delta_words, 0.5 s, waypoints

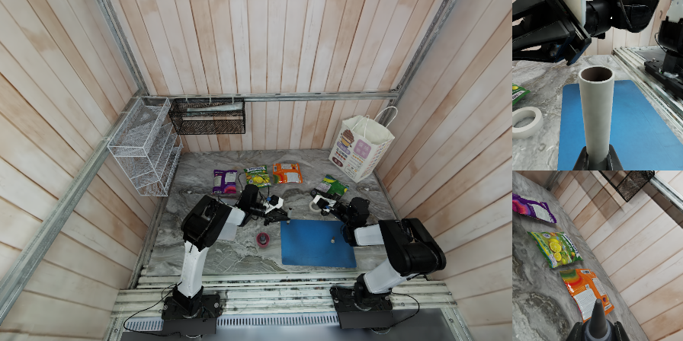R 234 739 494, -66 6 75, 52 -69 51, 24. L 115 793 413, 97 11 -23, -23 -2 -97, 13. Camera 905, -1 76 64, 100 2 0

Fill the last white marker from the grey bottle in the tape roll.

R right 25 down 34 near 2 tipnear 19 cw 11 tipleft 15 close 24 L up 1 tipaway 0 close 13
